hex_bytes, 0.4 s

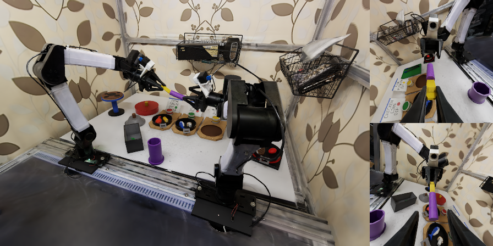R 16 262 663, -87 -2 49, 46 -37 81, 52. L -102 255 727, 88 25 -41, -47 31 -82, 18. Camera 533, 0 52 85, 100 0 0

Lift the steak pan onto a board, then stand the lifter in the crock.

7FC8038018127FF7FD71B7FB8028028128077FFFFF
